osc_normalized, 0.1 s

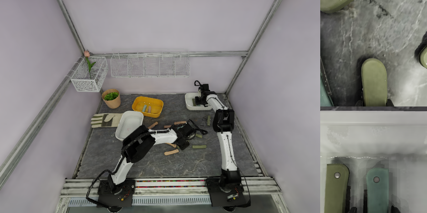R 630 -284 19, 50 -1 -86, -2 -100 0, 35. L 252 -101 19, 20 -33 -92, -86 -52 0, 23. Camera -124 70 875, 64 -1 -77, -2 -100 1

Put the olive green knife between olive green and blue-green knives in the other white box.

[-0.001, 0.000, 0.042, 0.001, -0.015, 0.001, 0.23, -0.001, 0.015, 0.098, 0.006, 0.016, 0.029, 1.00]
